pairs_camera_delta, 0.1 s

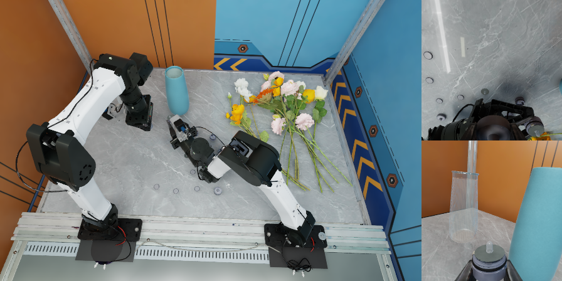R -142 -71 874, -58 -77 28, 82 -54 20, 25. L -209 -52 783, 9 51 85, -4 -86 52, 29. Camera 837, 2 -51 -86

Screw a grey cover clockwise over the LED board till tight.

R: position x=-24 y=+18 z=-19 rotation rx=+0.4 ry=-2.6 rz=-2.2 grip=-25 | L: position x=+3 y=+0 z=-4 rotation rx=+0.3 ry=+1.7 rz=-0.4 grip=-13
